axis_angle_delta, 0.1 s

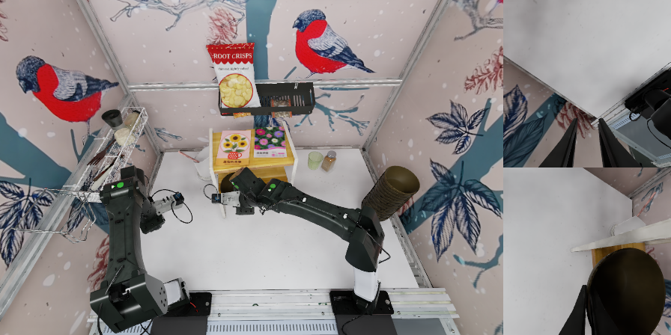R 297 123 206, 39 50 -77, 89 1 46, 5. L 208 382 221, 13 7 -99, -80 -58 -15, 29. Camera -119 51 897, 64 1 -77, -1 -100 -2

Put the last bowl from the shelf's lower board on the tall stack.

right position: -0.8 -0.8 1.6; rotation: 0.58 0.05 -0.82 1.7; gripper: 0.0
left position: 0.0 0.0 0.0; rotation: 0.27 0.33 0.90 0.1; gripper: 2.9
